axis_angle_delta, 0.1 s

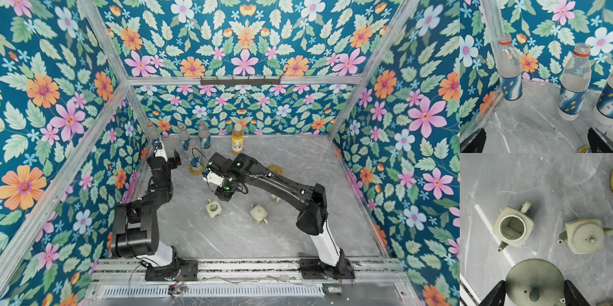R 254 98 175, 13 23 -97, 88 -47 1, 52. L 451 379 200, 95 23 -20, 23 -97 0, 92. Camera -107 71 888, 63 0 -78, -1 -100 -1

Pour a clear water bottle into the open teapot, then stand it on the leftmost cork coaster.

right position: -1.1 4.4 -0.9; rotation: 0.13 -0.04 0.99 7.0; gripper: 4.1
left position: 6.0 5.2 0.4; rotation: 0.04 0.53 0.84 1.7; gripper: 9.2
